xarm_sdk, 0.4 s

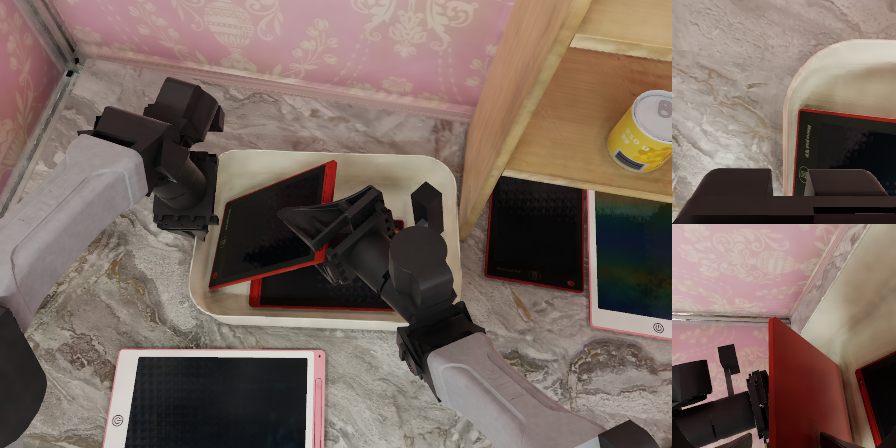R 442 101 137, 60 78 -19, -4 -21 -98, 59. L 438 237 64, 23 2 -97, 16 -99 2, 2. Camera 165 -6 775, 42 8 -91, 19 -98 1
right.set_servo_cartesian([441.5, 100.8, 137.1, -100.8, -5.5, -36.7])
right.set_gripper_position(674)
left.set_servo_cartesian([437.6, 237.1, 63.6, 178.8, -13.1, 9.3])
left.set_gripper_position(23)

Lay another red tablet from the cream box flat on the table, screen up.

right.set_servo_cartesian([453.9, 77.1, 166.3, -98.9, -7.6, -40.8])
right.set_gripper_position(672)
left.set_servo_cartesian([438.5, 242.8, 65.6, 180.2, -13.8, 9.4])
left.set_gripper_position(0)
